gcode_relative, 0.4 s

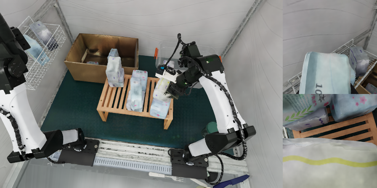R 236 -130 305, 12 45 -88, 96 -29 -1, 75. L 197 449 559, 64 74 -20, 75 -66 -4, 49. Camera -167 -34 879, 53 3 -85, 11 -99 3

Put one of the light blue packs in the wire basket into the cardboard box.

T1 G91 G1 X-0.3 Y0.2 Z0.0 A-0.1 B0.0 C0.1 S64.9
T2 G91 G1 X-3.1 Y-0.6 Z1.8 A0.3 B-0.6 C0.0 S37.8
